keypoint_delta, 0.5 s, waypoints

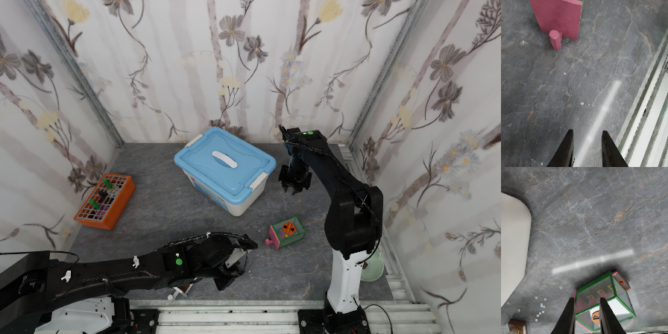R 145 664 438, -6 100 0, 95 6 -30, 23. L -32 716 190, 58 80 17, 49 -17 -86, 28. Camera 803, 0 77 63, 100 -1 0

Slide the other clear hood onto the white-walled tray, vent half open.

R528512598524483590535480595 L406440438474522515446523504
